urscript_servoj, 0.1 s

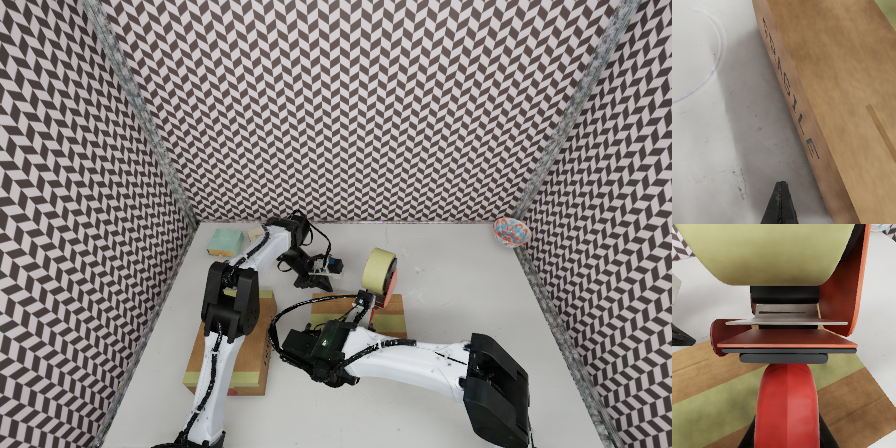R joints 68 113 91 -71 56 94, 263 -17 157, 75 -34 -57, -41 -91 0, 27. L joints -16 141 123 -74 41 95, 422 72 64, -22 -63 -75, -94 34 -1, 0. Camera -91 28 856, 70 3 -72, 2 -100 -1
servoj([1.1922, 1.9804, 1.5905, -1.2337, 0.9751, 1.6426]) # right
rq_move(183) # right
servoj([-0.2769, 2.4649, 2.1449, -1.2879, 0.7157, 1.6641]) # left
rq_move(255) # left

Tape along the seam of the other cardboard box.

servoj([1.1907, 2.0165, 1.5121, -1.1205, 0.9677, 1.6453]) # right
rq_move(255) # right
servoj([-0.2769, 2.4649, 2.1449, -1.2889, 0.7157, 1.6641]) # left
rq_move(253) # left
